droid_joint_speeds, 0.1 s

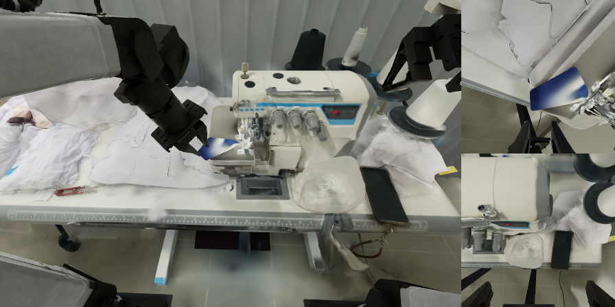R joints -12 77 99 -84 -6 -11, 274 -269 307, 47 1 -88, 1 -100 -1, 93. L joints -18 88 72 -60 17 -64, 290 84 148, 14 -35 -92, 66 -66 36, 24. Camera -9 4 468, 66 3 -75, 3 -100 -2

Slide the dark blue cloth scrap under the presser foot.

[0.00, 0.00, 0.00, 0.00, 0.00, 0.00, 0.00, -0.06, -0.34, -0.56, 0.79, -0.06, -0.07, 0.81]
